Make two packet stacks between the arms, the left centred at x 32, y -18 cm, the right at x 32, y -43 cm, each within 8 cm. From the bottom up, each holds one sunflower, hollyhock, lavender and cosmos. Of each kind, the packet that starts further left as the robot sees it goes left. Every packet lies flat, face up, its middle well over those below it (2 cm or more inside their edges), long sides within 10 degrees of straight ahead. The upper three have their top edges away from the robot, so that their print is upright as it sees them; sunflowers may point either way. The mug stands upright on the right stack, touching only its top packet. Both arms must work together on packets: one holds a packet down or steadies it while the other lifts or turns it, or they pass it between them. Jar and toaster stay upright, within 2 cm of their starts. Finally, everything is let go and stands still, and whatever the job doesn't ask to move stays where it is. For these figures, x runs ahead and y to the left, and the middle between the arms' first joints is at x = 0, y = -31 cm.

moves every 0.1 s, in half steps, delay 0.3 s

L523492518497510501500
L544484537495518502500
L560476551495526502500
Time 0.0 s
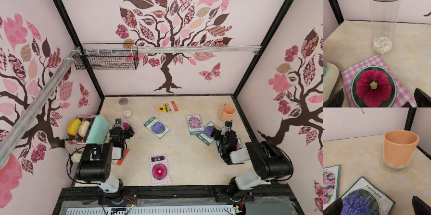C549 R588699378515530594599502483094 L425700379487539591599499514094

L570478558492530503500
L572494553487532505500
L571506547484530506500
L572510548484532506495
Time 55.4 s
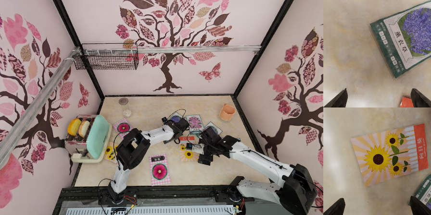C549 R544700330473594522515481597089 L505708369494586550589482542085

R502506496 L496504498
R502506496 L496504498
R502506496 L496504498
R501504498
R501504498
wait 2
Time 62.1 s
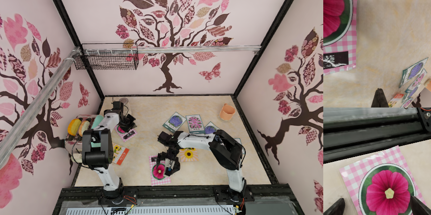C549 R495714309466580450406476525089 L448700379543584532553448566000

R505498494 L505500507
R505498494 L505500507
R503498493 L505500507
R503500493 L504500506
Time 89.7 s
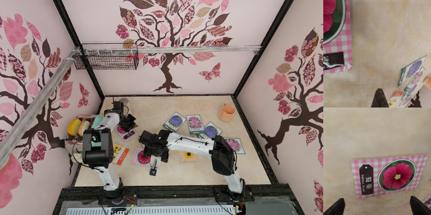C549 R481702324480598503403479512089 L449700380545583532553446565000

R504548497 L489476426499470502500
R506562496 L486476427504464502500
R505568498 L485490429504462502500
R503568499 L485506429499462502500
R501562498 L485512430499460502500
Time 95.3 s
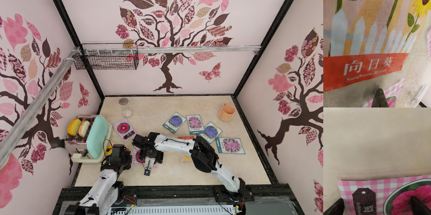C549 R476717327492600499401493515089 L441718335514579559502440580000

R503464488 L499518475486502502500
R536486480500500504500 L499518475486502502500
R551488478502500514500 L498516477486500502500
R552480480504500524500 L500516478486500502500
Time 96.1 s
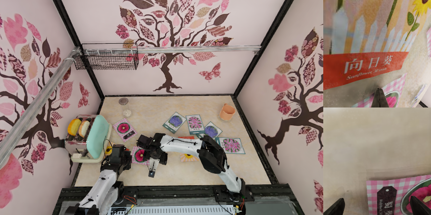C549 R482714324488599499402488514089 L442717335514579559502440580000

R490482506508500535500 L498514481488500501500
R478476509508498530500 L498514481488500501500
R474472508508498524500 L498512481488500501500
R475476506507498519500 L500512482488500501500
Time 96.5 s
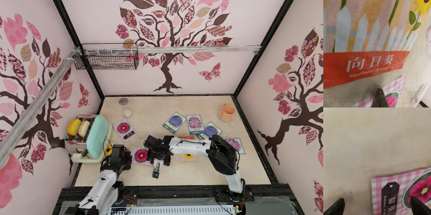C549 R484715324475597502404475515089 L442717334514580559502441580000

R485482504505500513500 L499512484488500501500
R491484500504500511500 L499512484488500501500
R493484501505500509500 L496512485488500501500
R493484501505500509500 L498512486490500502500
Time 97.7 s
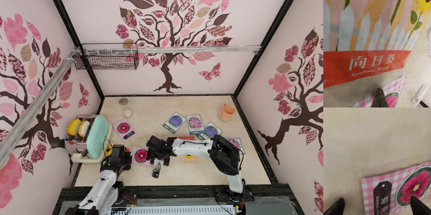C549 R481715325465594504407465514089 L442718334515580558503441581000

R499486497 L496512485490500502500
R499486497 L498512486490500502500
R498486499 L498512486490500502500
R498486499 L498512486490500502500
R499486497 L496512485490500502500
R498486499 L498512486490500502500
R479494501504500506500 L498516486490500502504
R460500505503502508500 L498520486490500502500
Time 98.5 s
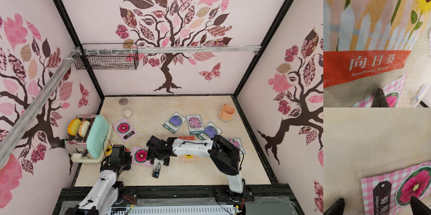C549 R481715325465593504408464514089 L442718334515580558503441581000

R447500508503502508500 L496520485490500502500
R443502513502502505500 L496520485490500502500
R447496508 L497522483488500501500
R457494502 L497522483488500501500
R468476498500502500494 L497520483488500501500
R466456497503502504494 L498520481488500501500
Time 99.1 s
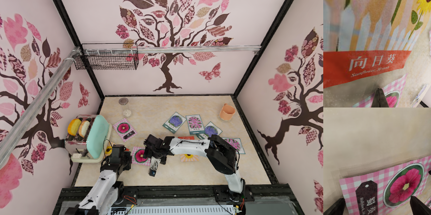C549 R475715328462592506409461513089 L442718334515580558503441581000

R461444497507500521488 L498518481488500501500
R456438499510500540488 L499518479488500501500
R453434500512500554488 L500516478488502501500
R445418504513500566488 L500514478488502501500
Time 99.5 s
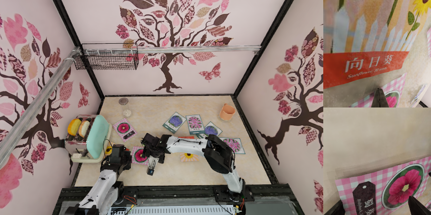C549 R474714328466594505407465515082 L442717335514580559502440580000

R441412507515500571488 L499512479488500501500
R437408512515500576488 L501512480488502501500
R433404514516500578488 L500508482488502501500
R431400518516500581488 L500506482488500501500
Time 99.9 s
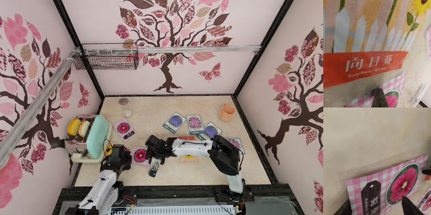C549 R475713326454589507412454514064 L441717334514580559502440580000

R437406521516500581488 L502502483488500501500
R445416518518500582488 L502502483489502499500
R456428517514500567488 L493484488491500500500
R466436515513500551488 L485464490492500498500
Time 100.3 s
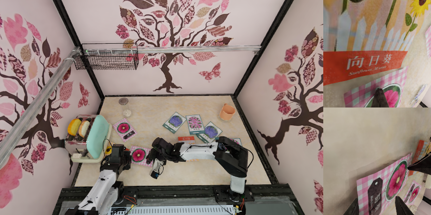C549 R473711325435576509425434512047 L441716334513580558503441581000

R466436515510500538488 L474446494494502499500
R477450511507502528488 L472438498
R485464508503502517488 L481452498497506501500
R486466506504502520488 L483466494497508501500
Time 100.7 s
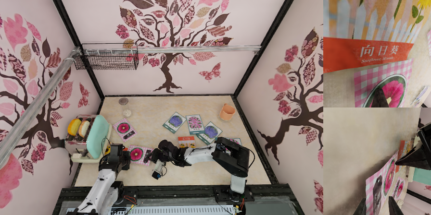C549 R470709326420559512442419508029 L440714332513583554501445584000

R485464508504502524491 L482476496497506501500
R483464507503504526493 L479472503
R483464507503504526495 L483472507502506501500
R480464508503504526495 L488478507502506501500
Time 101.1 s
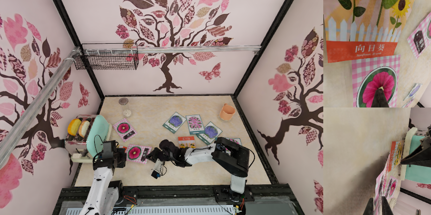C549 R469707327416553513447415506010 L435707332513583554501445584000

R480466508503502526500 L490484506502506501500
R480468508503502526500 L492486507
R481472507503502526500 L489486508
R483472507501502525504 L488484512
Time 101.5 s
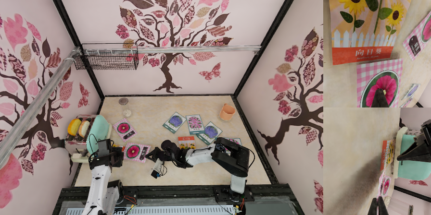C549 R467703327412545514455411505004 L432704332513584553501446584000

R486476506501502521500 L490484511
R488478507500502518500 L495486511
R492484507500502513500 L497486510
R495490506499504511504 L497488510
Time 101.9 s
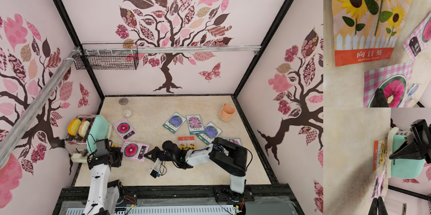C549 R465701327408537514463407504003 L431704332514584553502447585000

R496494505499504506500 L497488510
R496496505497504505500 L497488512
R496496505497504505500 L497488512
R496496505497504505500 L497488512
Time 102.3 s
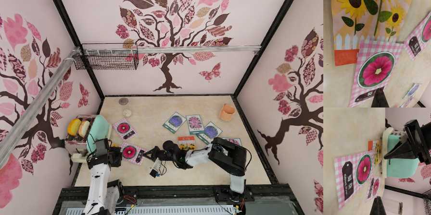C549 R464699328407533514467406503000 L431703332514584552502447585000

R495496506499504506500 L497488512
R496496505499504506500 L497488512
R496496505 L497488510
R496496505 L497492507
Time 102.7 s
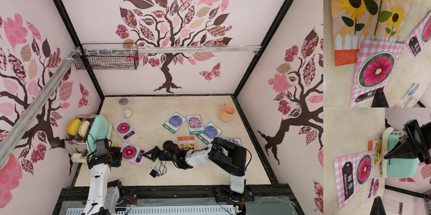C549 R464699328407533514467406503000 L431703332514584553502447585000

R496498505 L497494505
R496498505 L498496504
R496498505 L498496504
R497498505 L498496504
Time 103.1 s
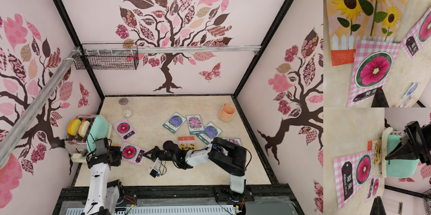C549 R464699328407533514467406503000 L431702333514583553503446584000

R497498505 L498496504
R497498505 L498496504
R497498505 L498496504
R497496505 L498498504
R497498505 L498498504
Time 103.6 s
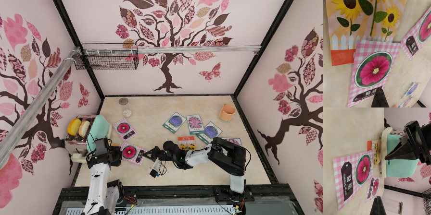C549 R464699328406532514468405503000 L431702333514583553503446584000

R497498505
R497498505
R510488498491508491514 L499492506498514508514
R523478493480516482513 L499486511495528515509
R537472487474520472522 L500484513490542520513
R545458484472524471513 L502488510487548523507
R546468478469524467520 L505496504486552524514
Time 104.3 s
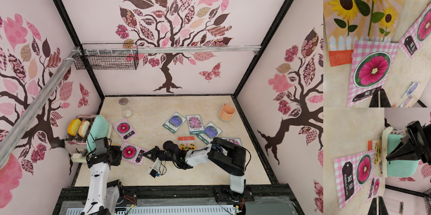C549 R465700328407535515466406506009 L431701334514583553506445584007

R549484477466526464514 L506500501486552524510
R553498477465526461521 L505500503486554524514
R559500475466526459514 L503502504484554524509
R561500474466526459520 L502506505484554524514
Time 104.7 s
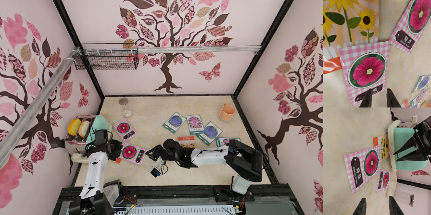C549 R471695325415549518455413522035 L430698339518587546529450582023

R562498472465526461513 L501508503485554522510
R563500470467526462520 L504510502485556522514
R564502469467524462514 L503512504486556520509
R564504469467524462519 L503514504486556520514
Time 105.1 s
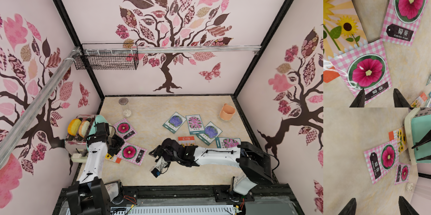C549 R479696322428567518444428541061 L431696343520590538554458573041

R564504469467524462513 L501516503485556517510
R562506468467524462507 L501516503485558517514
R562514468467524462500 L502518501484558515509
R559524469466524459500 L503520499484558515514
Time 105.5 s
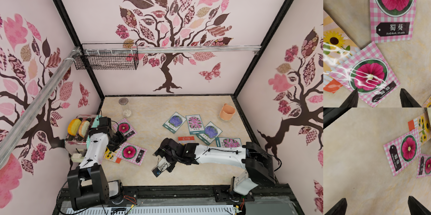C549 R487698319443581513438447558086 L432697347521593529575465556058

R558536468464524459500 L502522496485558513510
R543528474473516469500 L503524495483558512514
R530512479483510481500 L501524494484560510509
R517496484489504490500 L503524493484560510505
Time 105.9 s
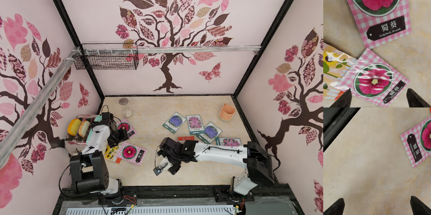C549 R494700315459591507439467572090 L432699351521596520590473535076

R508492488494502495500 L503524490483560507500
R503490490495500497500 L503526488484560506500
R502490492 L502528487482560505500
R502490492 L502528486482560505500
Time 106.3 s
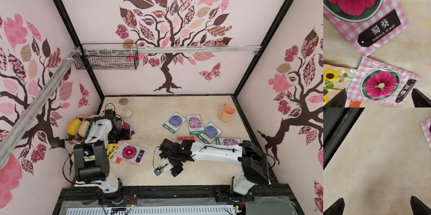C549 R498703313468595501440479577090 L432701354521597510597478509087

R502490492 L503528484481560502500
R502490492 L503532479484544501500
R502490492 L503534475486528502500
R502490492 L502534472488514503500
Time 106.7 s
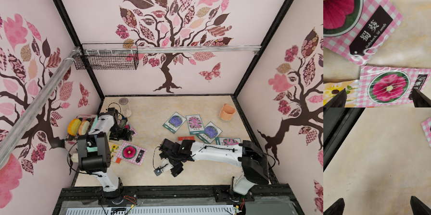C549 R498703313468595501440479577090 L432705357520598501596480482087

R501490494 L502534472488508501500
R502494496 L502534472487504500500
R504498497 L502536472487504500500
L503534475488502501500
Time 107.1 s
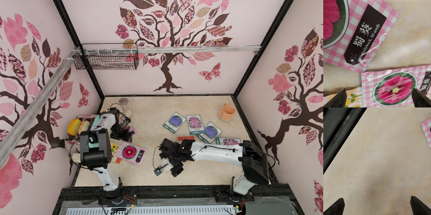C549 R498703313469595500440480578090 L433708357520598497593480470087

L502534472488502501500
L502532472488502501500
L503530475488502501500
L503526475488502501500
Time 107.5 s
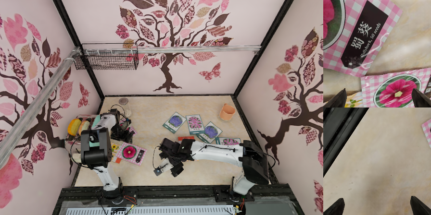C549 R499702312469595500440481578090 L433710357520598497593480469087

L504522473487500500500
L503520470487500500500
L503518470487500500500
L503518470487500500500
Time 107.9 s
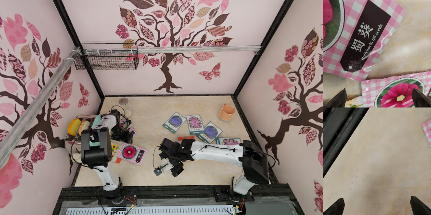C549 R499702312469595499440481578090 L433712357520598497593481468087

L503518470487500500500
L503518470487500500500
L503518470487500500500
L502516472488500501500
L502508481491500500500
L502502487
L502500492
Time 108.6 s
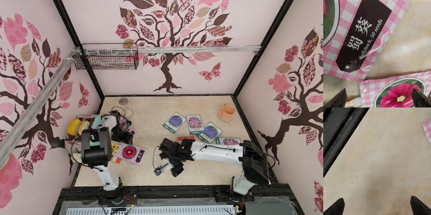C549 R499702312469595499440481578090 L433714356520598495593480469087

L502500492
L502500492
L502500492
L502500492
L501500494
L502498496
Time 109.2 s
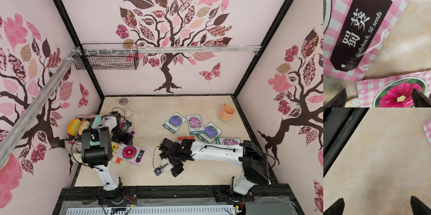C549 R499702312469595499440481578090 L433714355520598493593479469087

hold
hold
hold
hold
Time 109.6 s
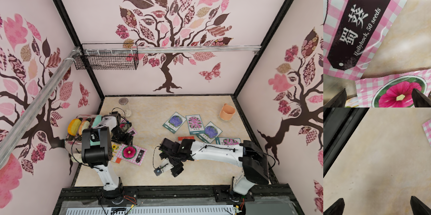C549 R499702312469595499440481578090 L433714354520598492593479469087

L502506496
L505514494500496500500
L513516491
L521512493
L545508484503506499500
L569506471502516496500
L584506463501526494500
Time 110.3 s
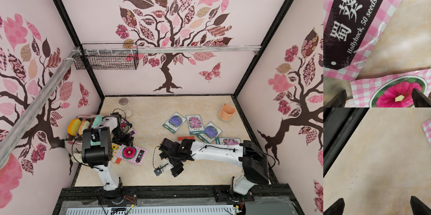C549 R499702312469595499440481578090 L433716352519598490593479470087

L586504459500528491500
L582504459498530490500
L582502459497534488500
L579502460497540488500
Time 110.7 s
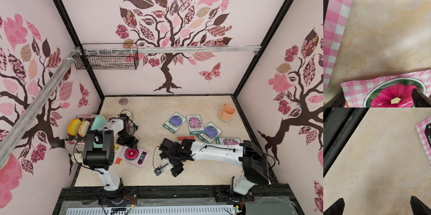C549 R499702312469595499440481578090 L442716349513599490590484459087

L578502458495544487500
L567502461495542487500
L557502465495536487500
L549502468495532487500
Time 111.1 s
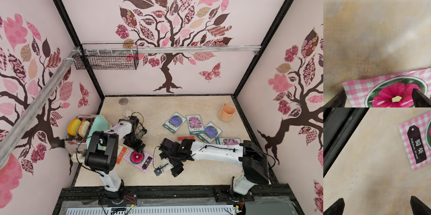C549 R499702312469595499440481578090 L452716344510599487581484443087

L546502469495530487500
L542500473494522486500
L534498476494514486500
L519488484494508488500
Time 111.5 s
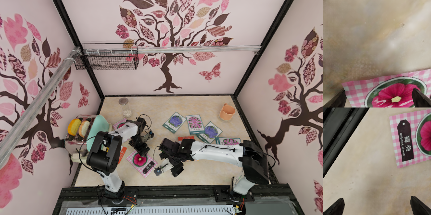C549 R499702312469595499440481578090 L459716341508599486569484429088

L506480487494504488500
L497452492496504489500
L490424497496502489500
L493430505502502492500
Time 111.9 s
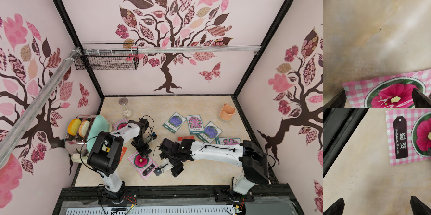C549 R499702312469595499440481578090 L462716339508598484564483425088

L499448506504502491500
L503472495501502494500
L503482495501502494500
L504484500503500495500
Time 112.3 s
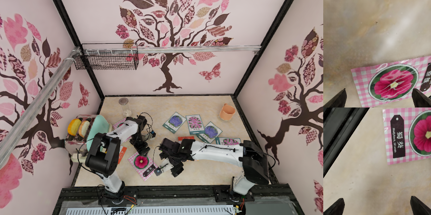C549 R499702312469595499440481578090 L461709339510598482563480425088

L505484503503500493500
L506484505503500493500
L506484505505500494500
L506484505505500494500
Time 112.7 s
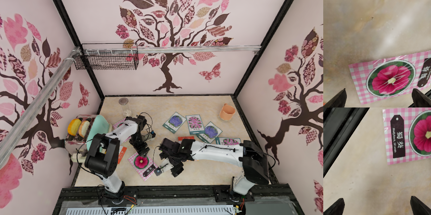C549 R499702312469595499440481578090 L460708338509598480562479425088

L505484507505500494500
L505484507505500494500
L506484505505500494500
L505484507505500494500
L503476508503486488494
L500468509501470485494
R471490500500496500500 L497464507500460482488
R444478497500494500500 L498462508502458483488
R424472501500492500500 L502464510502462483488
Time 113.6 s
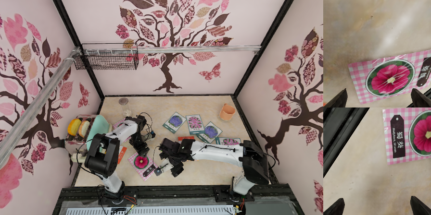C549 R499702312469595499440481578090 L460708338510597479564477426084

R414498494499490497500 L501466507502462483488
R422526491497490492500 L498470508500462482488
R427540490496490489500 L497470507502462483489
R428554492498490490500 L496474505501462485488
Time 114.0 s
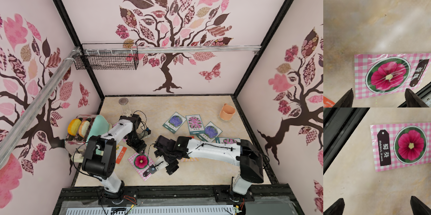C549 R490696313465594500439477576090 L458706338519596480575473440067

R430560493499488493500 L494476504499462484488
R435564493498488495500 L493480501499462484491
R456570494500490496500 L491484500497458483488
R473570496499494497500 L488488501498454481488
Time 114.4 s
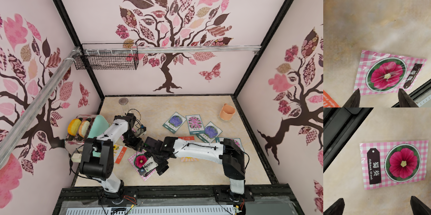C549 R478700313468595498435479573090 L456703340527595483583469454049

R484560497 L487490505499448479488
R489558495 L486494511499446479488
R492554494 L490498515501446479488
R494550495 L491500518503446479488
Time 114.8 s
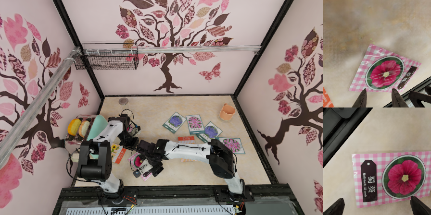C549 R472707312469595496433481571090 L452703338535593486589463474032

R494542495 L493502519503446479489
R496538494 L493502523505446480491
R496536494 L494504526505446480493
R499536493 L492506525506446483495
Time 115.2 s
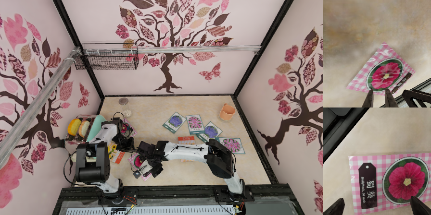C549 R471710313468595497433480571090 L448705338544589491590456501014

R499536493498496495500 L494506526506446483500
R499536493498496495500 L494506526506446483500
R499536493498496495500 L498510528509460486500
R499536493 L500512527511474490500
